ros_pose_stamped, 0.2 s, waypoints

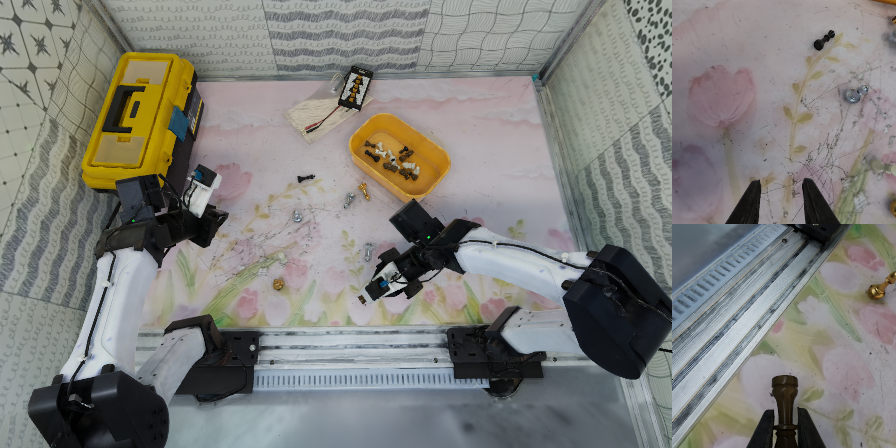R 107 -45 66, -34 64 -69, 83 55 10, 14. L 267 285 130, 54 -32 -77, -50 -86 1, 27. Camera -36 24 838, 36 1 -93, -1 -100 -2
right_pose: {position: {x: 0.1074, y: -0.0452, z: 0.0663}, orientation: {x: -0.418, y: -0.817, z: -0.227, w: 0.325}}
right_gripper: {position: 0.0144}
left_pose: {position: {x: 0.2673, y: 0.2852, z: 0.1302}, orientation: {x: 0.910, y: -0.244, z: 0.323, w: 0.092}}
left_gripper: {position: 0.0268}

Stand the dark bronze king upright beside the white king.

right_pose: {position: {x: 0.1211, y: -0.0271, z: 0.0704}, orientation: {x: -0.369, y: -0.876, z: -0.197, w: 0.240}}
right_gripper: {position: 0.0000}
left_pose: {position: {x: 0.2675, y: 0.2852, z: 0.1303}, orientation: {x: 0.910, y: -0.244, z: 0.323, w: 0.092}}
left_gripper: {position: 0.0269}
